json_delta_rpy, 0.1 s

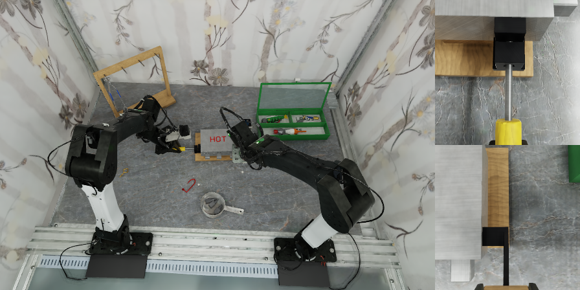R 316 -103 101, 50 3 -86, 8 -100 1, 30. L 348 151 61, 3 -59 -81, -100 -8 2, 16. Camera -149 -6 903, 53 0 -85, 3 -100 1

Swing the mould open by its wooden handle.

{"right": {"grip": 0.00}, "left": {"position": {"x": 0.4, "y": 3.5, "z": 0.5}, "grip": 0.00}}
